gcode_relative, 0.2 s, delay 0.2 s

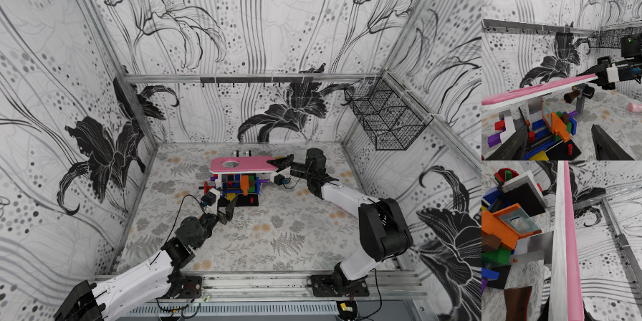R 403 -66 237, 44 88 -18, 37 0 93, 14. L 243 109 260, 85 -53 6, -53 -85 0, 64. Camera -129 58 895, 64 0 -77, -1 -100 -1

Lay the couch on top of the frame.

T1 G91 G1 X-1.2 Y0.0 Z-4.6 A0.2 B-2.7 C0.0 S0.0
T2 G91 G1 X0.0 Y0.0 Z0.0 A0.0 B0.0 C0.0 S65.3
